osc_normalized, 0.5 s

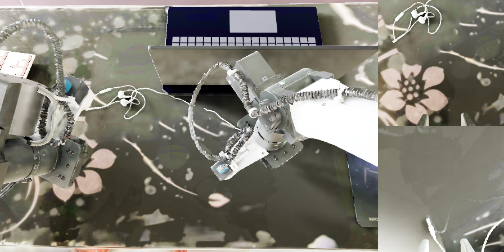R 273 -135 42, 18 -3 -98, 80 59 13, 30. L 222 183 152, 46 -23 -86, -44 -90 0, 31. Camera -13 -15 691, 45 3 -89, 1 -100 -3

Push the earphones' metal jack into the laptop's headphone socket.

[0.029, 0.004, -0.053, -0.078, -0.010, 0.082, 0.34, 0.000, 0.000, 0.000, 0.000, 0.000, 0.000, 0.34]
